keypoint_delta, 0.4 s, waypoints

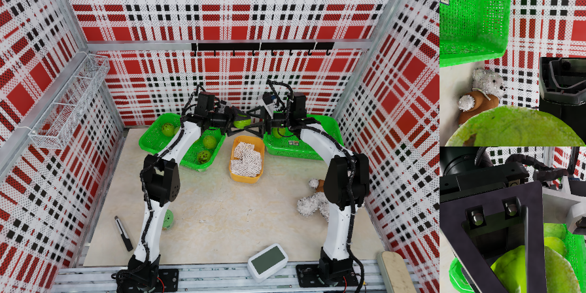R 116 601 653, -97 17 18, 20 7 98, 92. L 100 624 663, 94 28 18, 28 -96 3, 60. Camera 883, 0 76 65, 100 0 0

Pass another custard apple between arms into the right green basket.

R468518516500501509503503499 L500500500489540499511462501
